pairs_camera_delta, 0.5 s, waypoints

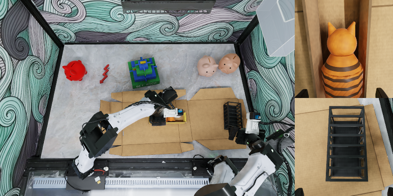R 440 145 782, 7 -29 95, 99 11 -4, 95. L 66 100 865, 17 35 92, 1 93 -36, 76. Camera 893, 0 -35 -94

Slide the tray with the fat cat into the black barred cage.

R: position x=+0 y=+0 z=+0 rotation rx=+0.0 ry=-0.1 rz=+0.0 grip=+1 | L: position x=-50 y=+0 z=+0 rotation rx=-0.4 ry=+27.0 rz=-11.1 grip=+6
